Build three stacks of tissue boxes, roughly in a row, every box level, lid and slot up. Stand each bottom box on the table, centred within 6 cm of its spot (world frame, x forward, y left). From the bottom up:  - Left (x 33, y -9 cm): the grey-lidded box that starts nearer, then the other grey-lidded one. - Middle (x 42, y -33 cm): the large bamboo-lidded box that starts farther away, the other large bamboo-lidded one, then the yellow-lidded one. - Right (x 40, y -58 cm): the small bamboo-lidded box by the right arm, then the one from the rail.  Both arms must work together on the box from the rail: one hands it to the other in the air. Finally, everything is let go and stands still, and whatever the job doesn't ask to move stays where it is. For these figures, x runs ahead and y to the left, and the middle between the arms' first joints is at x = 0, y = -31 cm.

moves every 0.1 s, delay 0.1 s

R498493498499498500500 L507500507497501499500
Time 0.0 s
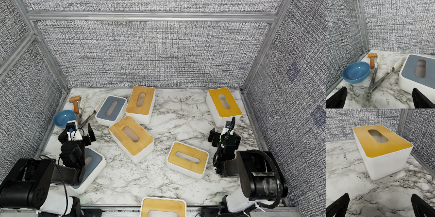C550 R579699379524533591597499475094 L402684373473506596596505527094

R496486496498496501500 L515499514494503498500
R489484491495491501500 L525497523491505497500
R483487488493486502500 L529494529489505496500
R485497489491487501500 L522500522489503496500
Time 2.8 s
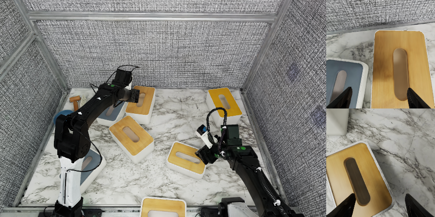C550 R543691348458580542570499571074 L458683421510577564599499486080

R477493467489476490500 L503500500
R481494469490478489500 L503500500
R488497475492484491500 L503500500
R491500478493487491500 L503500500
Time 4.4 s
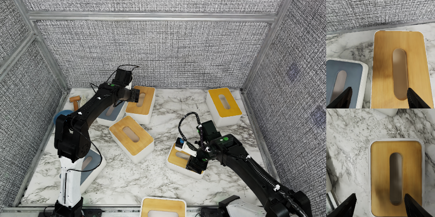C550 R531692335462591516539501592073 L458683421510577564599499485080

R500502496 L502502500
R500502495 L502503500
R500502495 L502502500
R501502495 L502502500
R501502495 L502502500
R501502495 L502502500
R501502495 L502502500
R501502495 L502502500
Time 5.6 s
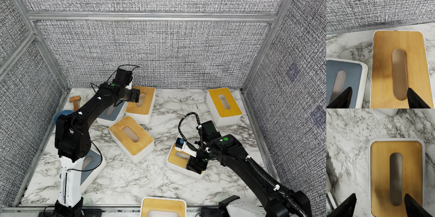C550 R531693335462591515538501592073 L459683421510577563599499485080

R501500497
R501500497
R501500497
R501500497
R500500497
R500500498
R500500498
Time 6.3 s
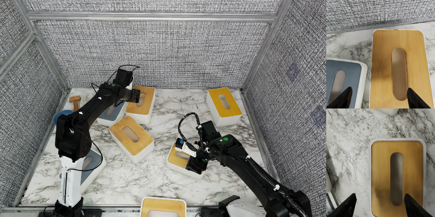C550 R531693335462591515538501592073 L459683421510577563599499485080

R501500498
R501500498
R501500498
R496509499 L501508506
R491517499499499499500 L503516513500501500500
R487527502 L505525519
R484531507 L505531523500502500500
R485530512 L504529523
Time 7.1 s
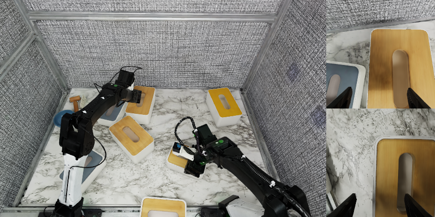C550 R528701333464593510535503594073 L461691425510579561599499485080

R485528514503503502500 L503525523503502499500
R486523516504503503500 L502519522504501499500
R488525512502503502500 L500516522504500499500
R490513511503502502460 L499508517504500499460
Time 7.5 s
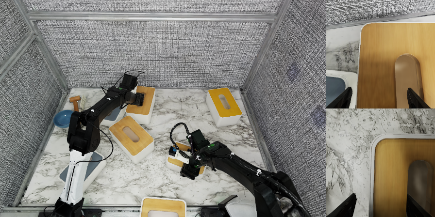C550 R525710334464593510535504593073 L462700431511579561599499484080

R492504511504502502460 L499505510503501500460
R494499507502502502474 L499500505502501500467
R495500506502502502480 L498499504502501500479
R495499506502501502480 L498499504502500500479
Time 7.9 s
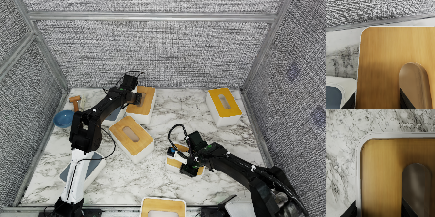C550 R524712335464593512536502593049 L462701432511578561599499484050

R495499505502501502480 L498499504502500500479
R495489505 L498499504
R495479505 L498499504
R497465509502502502490 L498492504
R498451513502504502490 L498485504503501499490
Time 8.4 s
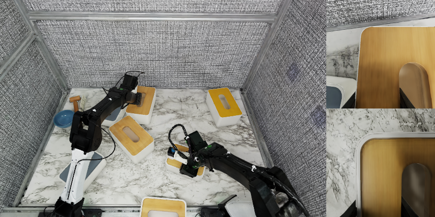C550 R525710334465593510536504593049 L462701432511578561599499484050

R498446518504505503490 L499481504503501499490
R505458528504510503490 L499467504504500499490
R514473536503516502490 L500452504506500498490
R517484537501518501490 L501446506507499498490
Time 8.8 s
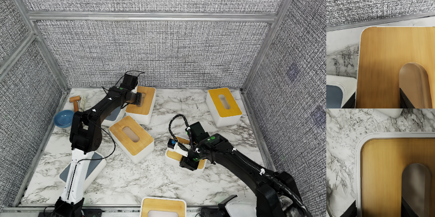C550 R526699340465592514542502591049 L462700431511580560598500483050

R516489542502519501490 L514443508511495496490
R515489547503519502490 L526444509513492494490
R514488547505518502490 L530453508513490493490
R513487551506519502490 L537466496510487494490
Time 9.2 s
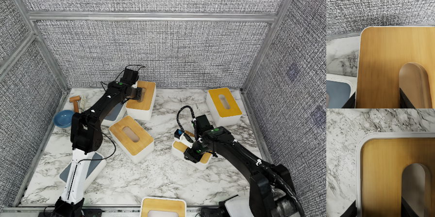C550 R533700349470594516558505581049 L467690433510576565599499486050

R513485552508519502490 L536476486508484495490
R513484555508519503490 L531479481507481496490
R515484556509520502490 L525478476507480496490
R516483556508520502490 L518477473507479497490
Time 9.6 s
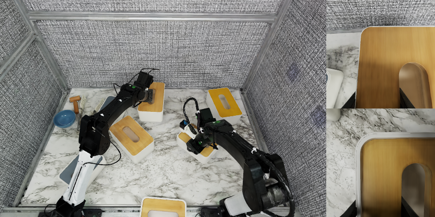C550 R537700360473594521572505570049 L481690425504575566600498496050

R516483556508520501490 L511477470506479497490
R517485555508520501490 L507472466505479498490
R517488553509520501490 L505465465506480497490
R518491551508519501490 L505459464507480497490
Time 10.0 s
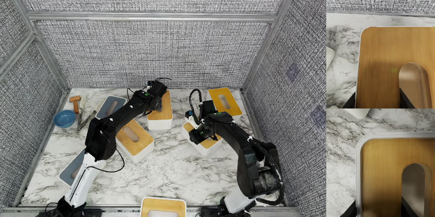C550 R542700371478594526583504556049 L488695413493578562600501509050

R514498543508515501490 L504458462507481497490
R510504537509512501490 L502457460506481497490
R506507530509508501490 L500456464507482497490
R504510524508506501490 L498461470508483497490
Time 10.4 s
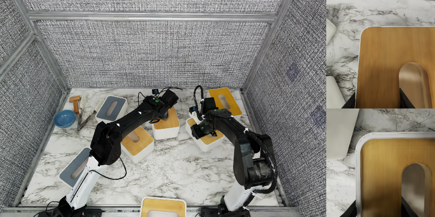C550 R545704378481594529588503547049 L493697399484581556598505521050

R504512520507505501490 L496466477509484497490
R504509518507504500490 L494469484510486497490
R503502518507503500490 L491475492510489497490
R503495519508503501490 L488479498509492498490
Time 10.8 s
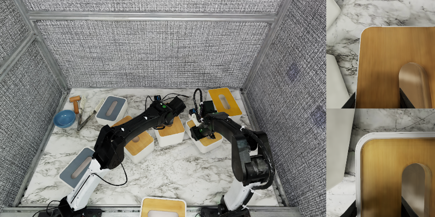C550 R545709378482594529589504546049 L496699391480581555595504530050

R503493518507503501490 L489478502509494498490
R503493516507503501490 L489480503508495499490
R504494515506503500490 L489482503507496500490
R504494515506503500490 L489483502506496501490
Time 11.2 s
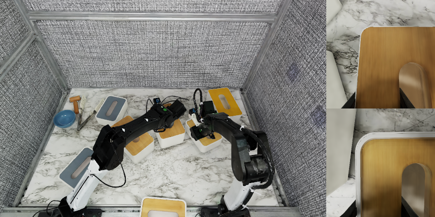C550 R545709379481594530589503546049 L496701392480580557595500532050

R504493515506503500490 L489485500505497501490
R503493515506503500490 L488487499504497501490
R503493515506503500490 L488489499504498502490
R503493515506503500490 L489488498502498501490
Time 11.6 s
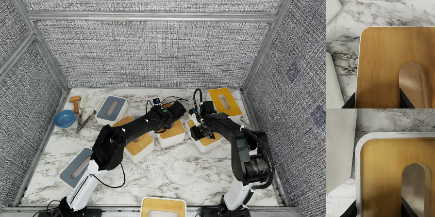C550 R545709379481594530589503545049 L496701392480578559594499533050

R503493515506503501490 L489489498502498502490
R503493515506503501490 L489489498502498502490
R503494513505502501490 L489489498502498502490
R503494512504502500490 L489489499502498502490
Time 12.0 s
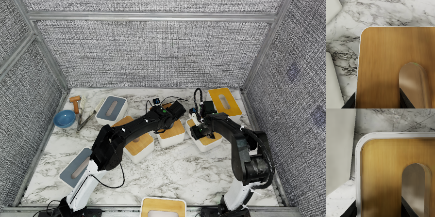C550 R545709380481593532589503545049 L496701392480578559594499533050

R502495511504502500490 L489489499502498502490
R502495511504502500490 L489489499502498502490
R502494511504502500490 L489489499502498502490
R502494511504501500490 L489489498502498502490
R502494511504501500490 L489489498502498502490
R501494511504501500490 L490489499502498502490
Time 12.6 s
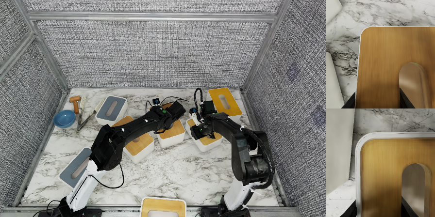C550 R546709380482593532590503544049 L495701392481578559594498533050

R501494511504502500490 L491489500502498502490
R502494511504502500490 L491489500502498502490
R501494511504501500490 L491488500502498502490
R501494511504501501490 L491489500502498502490
R501494511504501501490 L491489499502498502490
R502500509504501501490 L491494499502498502490
R503505508504502500490 L491500500502498502490
R504510506504502500490 L491499500502498502528
R504513505504502500490 L491499500501498503528
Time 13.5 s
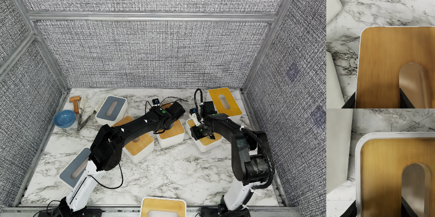C550 R546711379482593532590502544049 L495701392481578560594498533055

R504508507504502500521 L491497500501498503521
R504505506503501500521 L492495500501498503500
R503503505502501500517 L492493499501498503500
R503501503 L492491499501498503500
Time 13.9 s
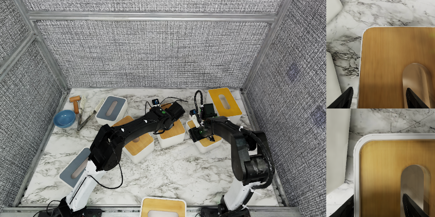C550 R546712381482592535590501544068 L495702392481578560594498533077

R503500502 L494483495501498503500
R503498502 L496475490501498502500
R505489499 L499461482501498502500
R506479496 L501450475501498502500
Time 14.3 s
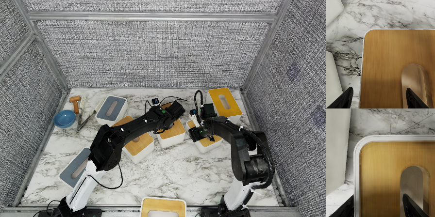C550 R546712381482592535590501544068 L495699391480578559594498534077

R508465491 L491449468501502502500
R509452490 L476455465500504502500
R507453491 L466466469499504503500
R499458489 L462476477499506502500
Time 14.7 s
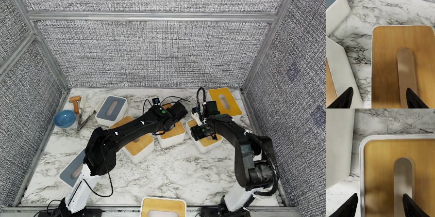C550 R548701379482591537590500543068 L493687380482578560595499531077

R490466486498498500500 L463488482498509500500
R484467484497498500500 L458498480496511501500
R471473488498497500500 L460496482497512499500
R463479492498497500500 L464493483498513498500
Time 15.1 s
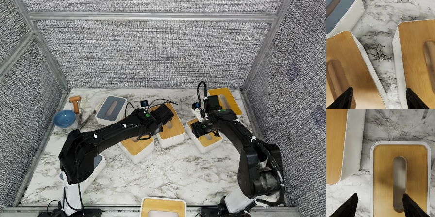C550 R544692376481591536589500546068 L479687374485580558597501524077

R458486494498497500500 L466493483499514497500
R470492496 L477494489499512498500
R471498499498500499500 L477496488499512499500
R469500500498500499500 L475498487498512499500
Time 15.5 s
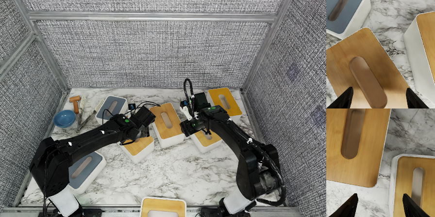C550 R531688374478591535586501551068 L469686369493581558599499514077

R460499502498498499500 L466501480497513500500
R466497502 L472497485498511499500
R467496503499499500505 L475495485498512499500
R467496502499500499505 L474497483498513499500
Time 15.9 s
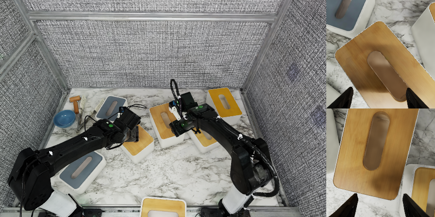C550 R519688374477591533584501555070 L458686364498583556600499505077

R460495502499499499500 L466501479497513500500
R467496500 L473500482497511500500
R468496500499499499500 L476499482497512500495
R468495500498499499500 L475501481496514501495
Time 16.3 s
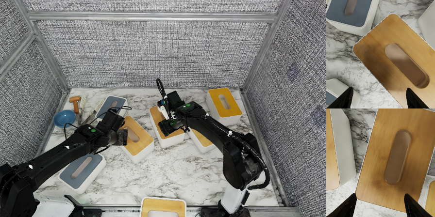C550 R507687374475591533581501559072 L448685360504584555600498497075

R461494501499498499500 L466504476495514501500
R467496499 L474502479496513501500
R469496498498498499500 L475502477496514501500
R469494499498498498500 L475504475495515501500
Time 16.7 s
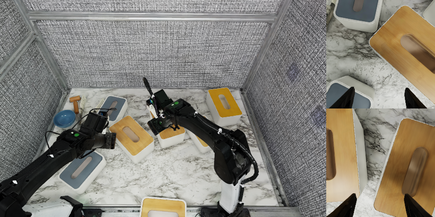C550 R495684374473591532578501562072 L438685355508584553599498488072

R462491500498497498500 L467505471494515502500
R469494497498497498500 L476504475495514501500
R471499495498497498500 L478504474494515501500
R473502496497498497500 L476506472494517501500
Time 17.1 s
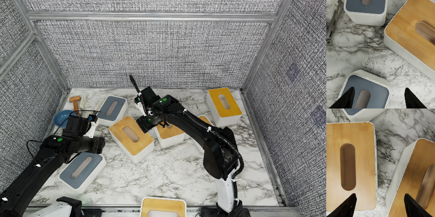C550 R482681374471591531575501566072 L427685350511586551598499480072

R466502499498498497500 L469505468493517501500
R473503498498498497500 L481505473495515500500
R485510497498499497500 L485504472495517500500
R497516498497501497500 L483504472494518499500
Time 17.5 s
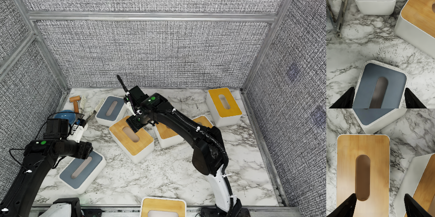C550 R472681374470591529572501570072 L416685344513587547596501472072

R497519501498501497500 L474503469494517499500
R497518502498502498500 L485501475496516499500
R498516503499502498500 L492500480497518498500
R499513503 L495500484498517498500
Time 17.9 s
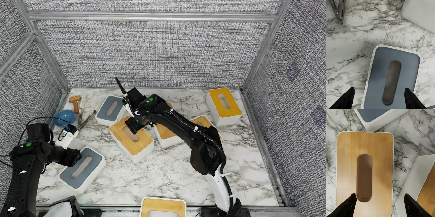C550 R472683374471591528572501569072 L406687337515590541593501464072

R499510503 L491501485499514497500
R499509502 L493500486499513497500
R499508502 L497499489500512497500
R499508502 L501497492500510497500
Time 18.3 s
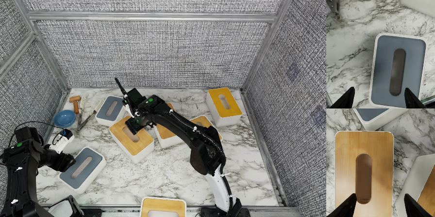C550 R472683374471591529572501569072 L400689333517591537590500457072

R499508502 L504499495501508497500
R499508502 L506501497501506496500
R499508502 L506504498501505496500
R499508502 L507506497500504496500
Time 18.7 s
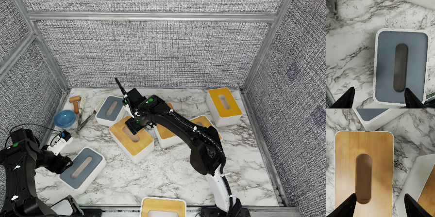C550 R472683374471591529572501569072 L399689333518591537588501453072

R499508502 L507509497500503495500
R499508501 L507508497500503495500
R499506501 L507505497500502495500
R500504500 L508502498500502496500
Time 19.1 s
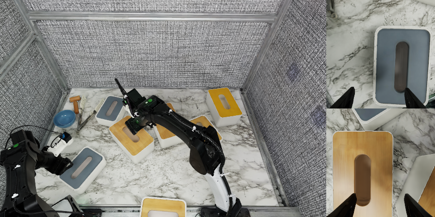C550 R472685375472592529573501568072 L398691332519591536587501451072

L508501498500502495500
L508501498500501495500
L509502497500501495500
L509501497500501495500
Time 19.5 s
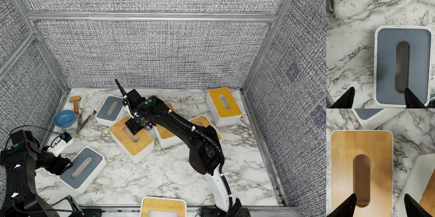C550 R472686375473592529573500568072 L398691333519591536587501451072

L509501497500501495500
L509501497500501495500
L509501497500501495500
L509501497500501495500
L508501497500501496500
L506500498
L503499498
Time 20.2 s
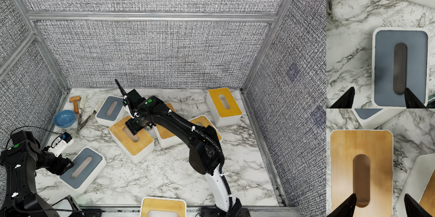C550 R472686375473592529573500568072 L400692333522591537587499451072

L502499498
L502499498
L502500498
L502500498
L502500498
L502500498
L502500498
L502500498
L502499498
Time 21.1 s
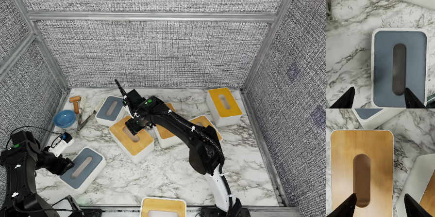C550 R472686375473592529573500568072 L400692333522590537587499450072

L501499499
hold
hold
hold
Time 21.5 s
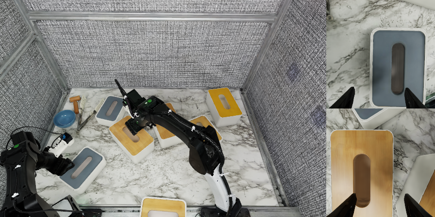C550 R472686375472592529573500568072 L400692332523590536587498450072

R499507504 L502506503
R497515508 L503513507500501500500
R495524511 L505523511
R494531513 L505528517501501501500
R494533512 L503529518
R492531512 L500527518502499502500
